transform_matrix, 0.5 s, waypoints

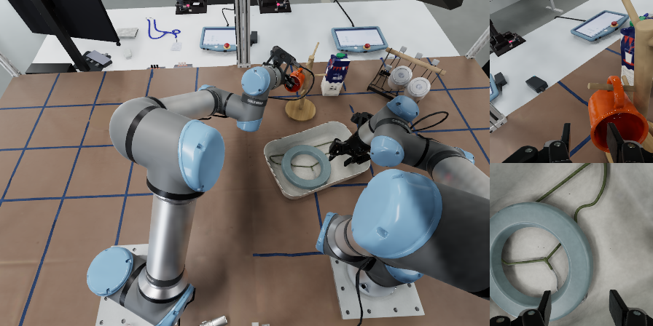R 364 -321 105, 6 28 -96, -27 -92 -28, 58. L 683 -144 234, 73 -41 -55, -60 -76 -23, 38. Camera -121 24 940, 51 0 -86, -4 -100 -2
right matrix: 0.962 -0.265 0.064 0.364 -0.272 -0.921 0.278 -0.321 -0.015 -0.285 -0.958 0.105; gripper: 0.058
left matrix: 0.331 -0.602 0.727 0.683 -0.500 -0.765 -0.406 -0.144 0.800 -0.229 -0.554 0.234; gripper: 0.038

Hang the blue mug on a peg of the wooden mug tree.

right matrix: 0.962 -0.265 0.065 0.364 -0.272 -0.922 0.276 -0.321 -0.014 -0.284 -0.959 0.105; gripper: 0.059
left matrix: 0.398 -0.541 0.741 0.672 -0.428 -0.824 -0.372 0.004 0.812 -0.169 -0.559 0.243
